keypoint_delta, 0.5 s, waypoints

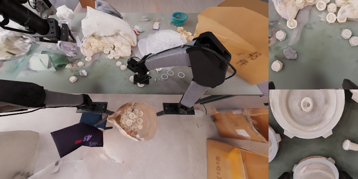R 50 549 291, 2 99 10, 100 -1 -2, 67. L -350 245 372, 1 87 49, 100 0 -1, 92. Camera 565, -1 92 39, 100 1 0

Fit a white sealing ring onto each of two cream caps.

R500432500495499500504499500 L500500500
